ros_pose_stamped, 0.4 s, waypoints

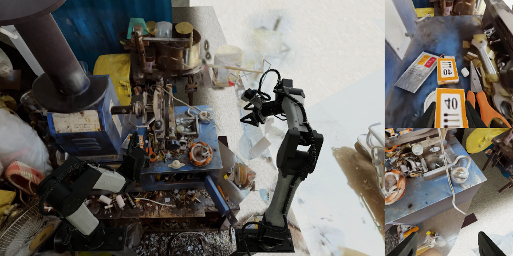R 469 -264 163, 26 71 -65, 94 -35 -1, 67. L 353 197 39, 87 8 -49, 8 -100 -2, 31. Camera -142 -29 933, 57 -1 -82, 0 -100 2
right_pose: {position: {x: 0.4691, y: -0.2642, z: 0.1630}, orientation: {x: -0.747, y: -0.517, z: -0.342, w: 0.241}}
right_gripper: {position: 0.0672}
left_pose: {position: {x: 0.3527, y: 0.1965, z: 0.0386}, orientation: {x: -0.863, y: -0.032, z: -0.503, w: 0.029}}
left_gripper: {position: 0.0312}

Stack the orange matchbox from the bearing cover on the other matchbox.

right_pose: {position: {x: 0.4690, y: -0.2642, z: 0.1625}, orientation: {x: -0.746, y: -0.517, z: -0.343, w: 0.241}}
right_gripper: {position: 0.0675}
left_pose: {position: {x: 0.3609, y: 0.2000, z: 0.0474}, orientation: {x: -0.852, y: -0.050, z: -0.519, w: 0.035}}
left_gripper: {position: 0.0257}
